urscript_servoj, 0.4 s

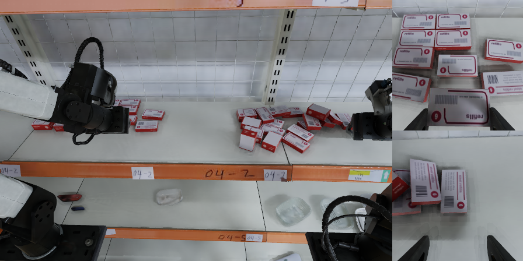R joints -29 84 30 3 -17 -21, 315 -429 35, 67 -3 -74, -4 -100 1, 64. L joints -17 74 26 0 -12 -13, 312 252 54, 69 1 -73, 1 -100 0, 65. Camera -178 -6 473, 74 5 -67, 4 -100 -3
servoj([-0.5144, 1.4658, 0.5195, 0.0610, -0.3046, -0.3694]) # right
rq_move(81) # right
servoj([-0.2951, 1.2878, 0.4571, -0.0043, -0.2078, -0.2273]) # left
rq_move(80) # left

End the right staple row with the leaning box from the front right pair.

servoj([-0.5024, 1.4931, 0.5328, 0.0915, -0.3261, -0.3568]) # right
rq_move(84) # right
servoj([-0.2935, 1.2761, 0.4462, -0.0165, -0.2051, -0.2162]) # left
rq_move(118) # left
